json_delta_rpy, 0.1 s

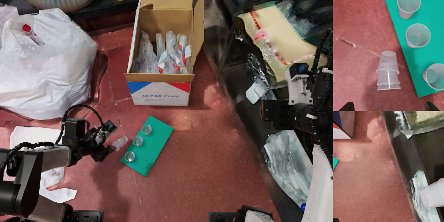R 272 -324 466, 50 -1 -87, 1 -100 1, 94. L 284 192 116, 38 -43 -82, -73 -68 2, 65. Camera 17 -36 1055, 39 1 -92, 1 -100 0

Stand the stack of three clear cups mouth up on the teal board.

{}
